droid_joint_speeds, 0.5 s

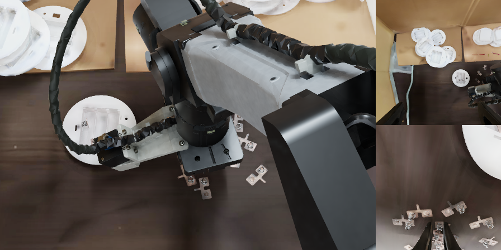R joints 27 100 55 -45 0 -78, 249 -24 13, -1 0 -100, 97 26 -1, 16. L joints 12 77 99 -83 5 12, 279 197 324, 50 2 -87, 0 -100 -3, 93. Camera -1 -1 712, 38 -1 -93, 0 -100 1

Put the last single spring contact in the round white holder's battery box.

[0.00, -0.07, 0.07, -0.13, 0.00, 0.00, 0.96, 0.00, 0.00, 0.00, 0.00, 0.00, 0.00, 0.00]
